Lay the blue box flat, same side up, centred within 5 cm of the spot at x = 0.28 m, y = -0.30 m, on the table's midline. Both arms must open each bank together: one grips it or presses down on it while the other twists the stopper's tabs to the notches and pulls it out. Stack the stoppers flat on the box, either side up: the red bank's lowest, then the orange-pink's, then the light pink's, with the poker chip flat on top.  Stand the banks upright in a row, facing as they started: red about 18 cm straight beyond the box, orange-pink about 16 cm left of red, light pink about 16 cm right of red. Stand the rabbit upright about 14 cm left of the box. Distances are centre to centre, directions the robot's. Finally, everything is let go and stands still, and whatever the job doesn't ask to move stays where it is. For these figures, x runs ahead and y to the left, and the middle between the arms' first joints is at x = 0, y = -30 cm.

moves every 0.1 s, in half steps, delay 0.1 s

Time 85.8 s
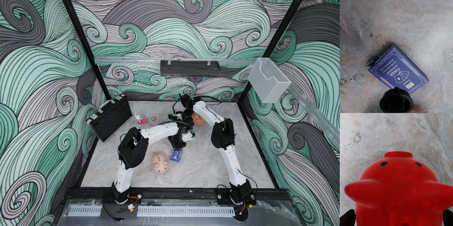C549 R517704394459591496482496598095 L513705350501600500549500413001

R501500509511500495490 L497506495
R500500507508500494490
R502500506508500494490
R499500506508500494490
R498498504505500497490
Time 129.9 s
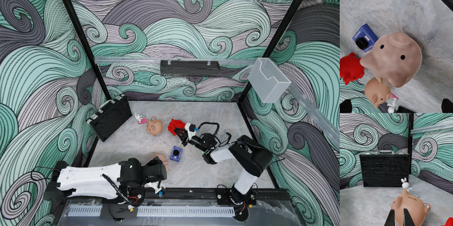C549 R510670364414484549550501587008 L482689316521582553426549454097

hold
hold
hold
L508524516500498500500
L516544530
L513546530
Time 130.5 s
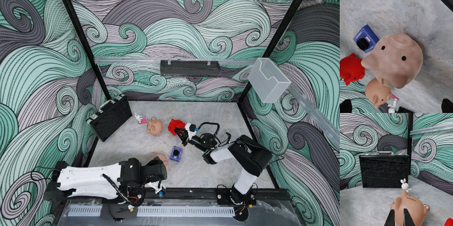C549 R510670365415484550550501587008 L483690317522582553427550454097

L513550530
L517544525
L515544526501500497500
L511534519
L509530518
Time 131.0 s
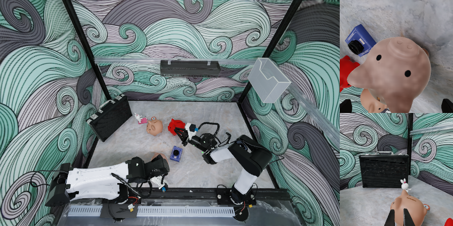C549 R510670365415484550550501587008 L485698322520582553426548453097

L508528516
L503530515
L501530512
L501528512
L501528512
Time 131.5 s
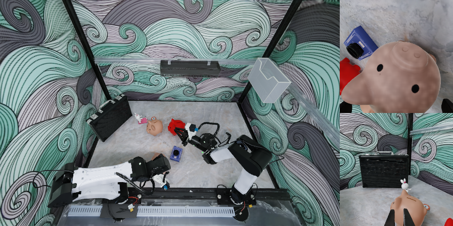C549 R510670365415485550550501587008 L487701325521582554427549453097

L499528513
L497524509
L494518506
L495514503
L494514502
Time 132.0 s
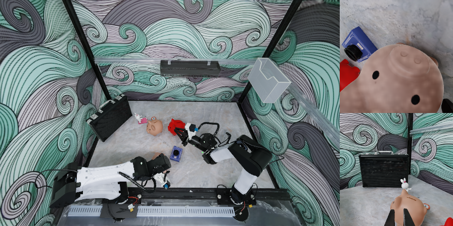C549 R510670365415485550550501587008 L488703326521582554426549454097

L492514503
L491514501
L491512501
L494508499
L494508499
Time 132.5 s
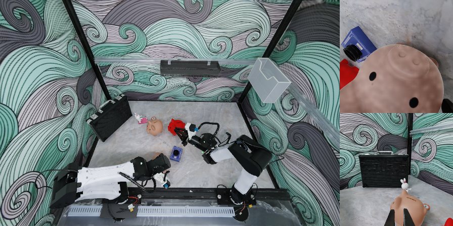C549 R510670365415485550550501587008 L487704327521581554427550453097

L493506497
L493506497
L493506497
L494504499
L494502499
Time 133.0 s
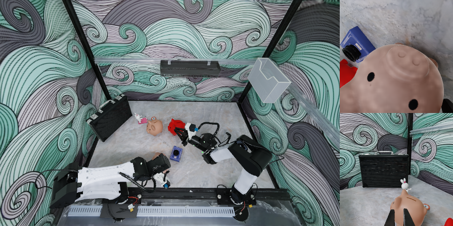C549 R510670365415485550550501587008 L487705327521582554427550453097

L496502498
L496502498
L496502498
L496502498
L496502498
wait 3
L499500498498500501460
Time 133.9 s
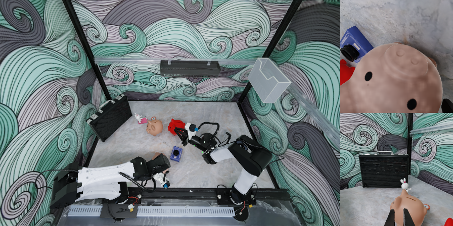C549 R510670365415485550550501587008 L487705327520582554427549453097

L500500500500500500460
L502500499500502500460
L502500499500500500460
L500500500500500500460
hold
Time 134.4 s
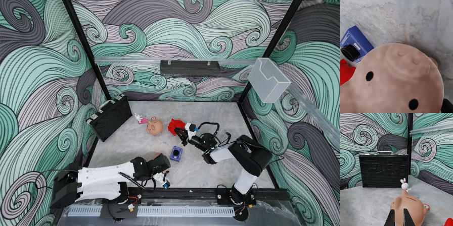C549 R510670365415485550550501587008 L487705327520582554427549453094

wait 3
L502488499
L502478499
L500450500
L503422501
L500378507498500487490
L500344514497500473490
L488326518492498467490
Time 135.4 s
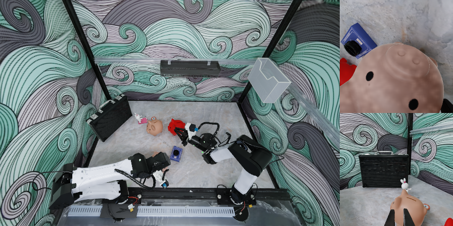C549 R510670365415485550550501587008 L485692326520584550426547451094

L480326513489500466490
L479340512484504465490
L481350511481508460490
L489378519475510452490
L502402525475514445490
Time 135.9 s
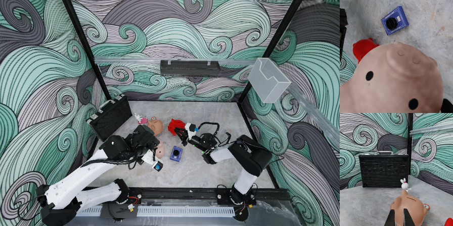C549 R510670365415485550550501587008 L477661333536583544443556440094

L519436535473518438490
L533454543474522433490
L545460557478522428490
L548454569483518425490
L552446581489516423490
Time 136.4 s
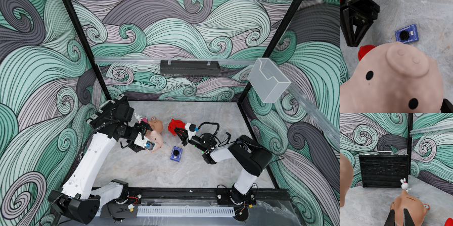C549 R510670365415485550550501587008 L476661343561576522462552423094

L551440594494512422490
L550442604495508424490
L546444609495506424490
L543452611493504425490
L538460611490502425490
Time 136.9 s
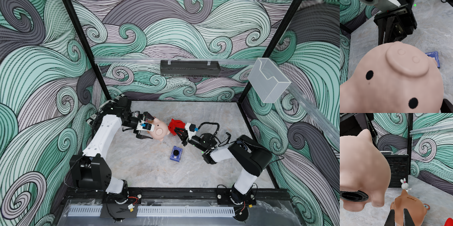C549 R510670365415485550550501587008 L482661362586550510483548414094

L531480590495502438490
L523496567501502451490
L516498538507502467490
L509494525511502476490
L506480520514502481490
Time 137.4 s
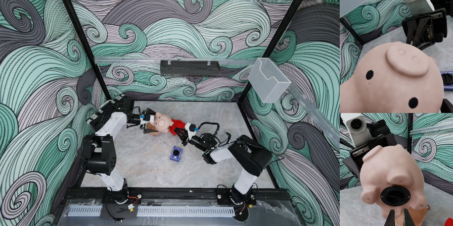C549 R510670365415485550550501587008 L486667372595530509495543410094

L504474514513504484490
L502472511511504488490
L501474509509504489490
L501476509508502490490
L501474509511502491490
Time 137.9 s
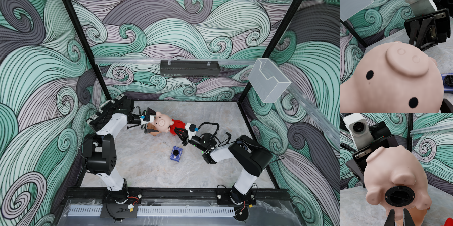C549 R510670365415485550550501587008 L487667373596527509496544410094

L501476509509502492490
L501482504507502496490
L501486504
L499490503
L499496503
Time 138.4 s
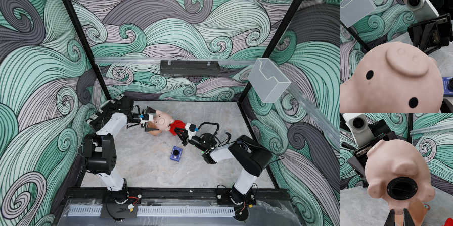C549 R510670365415485550550501587008 L487664374597523509497548412094

hold
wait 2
L500504500
L500504500
L500504500
hold
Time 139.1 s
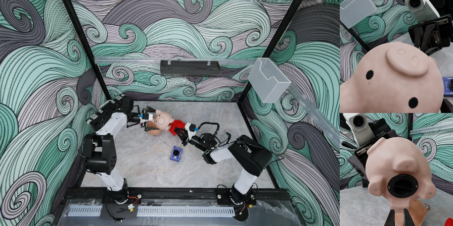C549 R510670365415485550550501587008 L487664374597523509496548412094

hold
hold
R497498502471492517500
R493496504440486536500
R491496508414478551500
R489498509399476558500
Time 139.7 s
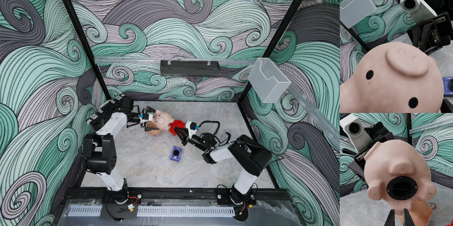C549 R509669366415483549543529585008 L487664374597523509496548412094

R489502509394472561500
R489502509391472563500
R489500509389472564500
R491494508390472566500
R490488507391472568500
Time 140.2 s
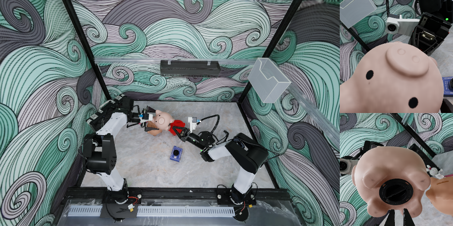C549 R507670368414484548515582555008 L487664374597523509496548412094

R490488507391472568500
R490488507391472568500
R490486507393472567500
R489486505422480549500
R488488503452486532500
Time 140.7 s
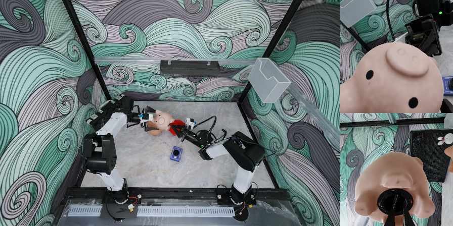C549 R505669370414481548475596492008 L487664374597523509496548412094

R489490502476492518500
R488492501489496509500
R492494498494498506500
R493494497
R495496496
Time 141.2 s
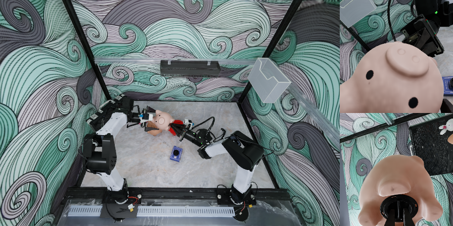C549 R505668371414481548470594484008 L487664374597523509496548412094

R495496496
R496496498
R496496498
R496496498
R496496498
